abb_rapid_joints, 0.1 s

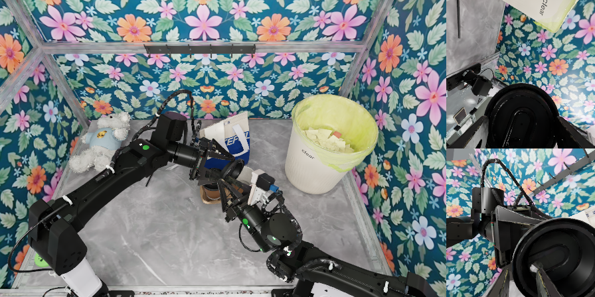R joints 56 49 25 39 19 26, 232 -69 317, 79 58 20, 59 -63 -50, 29. L joints -35 99 93 -28 60 -83, 280 -71 310, -16 -94 -30, 35 -34 87, 70. Camera -113 -57 895, 62 -1 -78, -1 -100 0
T_ROB_R: MoveAbsJ [56.1,49.1,24.5,38.7,19.3,25.9], vmax, fine, tool0;
T_ROB_R: g_MoveTo 29.2;
T_ROB_L: MoveAbsJ [-35.3,99.4,92.6,-27.5,59.7,-83.0], vmax, fine, tool0;
T_ROB_L: g_MoveTo 70.0;

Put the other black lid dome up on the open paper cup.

T_ROB_R: MoveAbsJ [55.9,49.1,24.9,39.7,19.2,26.0], vmax, fine, tool0;
T_ROB_R: g_MoveTo 29.8;
T_ROB_L: MoveAbsJ [-35.3,99.4,92.2,-27.8,59.6,-83.0], vmax, fine, tool0;
T_ROB_L: g_MoveTo 66.7;
